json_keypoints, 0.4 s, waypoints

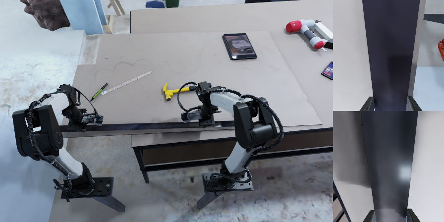R 274 -229 43, 3 -1 -100, 100 0 3, 34. L 275 357 44, 3 0 -100, -100 0 -3, 36. Camera -190 -22 888, 54 -3 -84, -4 -100 1
{"right": {"points": [270.4, -227.8, 162.7, 246.8, -229.3, 42.0, 300.8, -229.5, 43.5]}, "left": {"points": [272.2, 357.4, 164.2, 247.2, 357.0, 43.5, 303.4, 357.0, 45.0]}}

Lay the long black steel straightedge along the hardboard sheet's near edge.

{"right": {"points": [275.0, -224.6, 138.5, 250.3, -225.1, 18.6, 298.6, -224.7, 18.4]}, "left": {"points": [266.3, 360.5, 140.2, 240.0, 360.4, 20.6, 289.4, 360.7, 19.9]}}
